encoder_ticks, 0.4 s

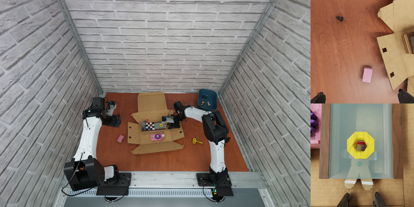R joints 24 123 84 -40 -28 -68, 362 -53 19, -5 50 -87, 100 9 -1, 32. L joints 10 74 70 -62 8 18, 294 327 203, 41 -7 -91, -17 -99 0, 85. Camera -124 64 901, 63 -1 -78, 0 -100 1
2323,3443,2999,1592,1731,1272,32,2164,2890,2843,1344,2138,2255,85

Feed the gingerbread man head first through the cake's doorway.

2317,3420,2990,1587,1724,1257,18,2164,2890,2843,1344,2138,2255,85
